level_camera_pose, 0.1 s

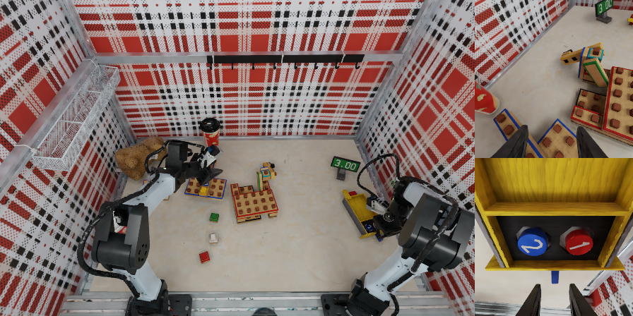R 521 851 344, 4 98 -18, 97 0 25, 29. L -82 718 556, 69 51 52, 52 15 -84, 47. Camera 899, 0 77 64, 100 1 0
R630713336504598482597500525029 L480679389569551552552515416047

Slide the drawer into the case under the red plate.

R630715336504598483597500525028 L480680389569551552552515416048
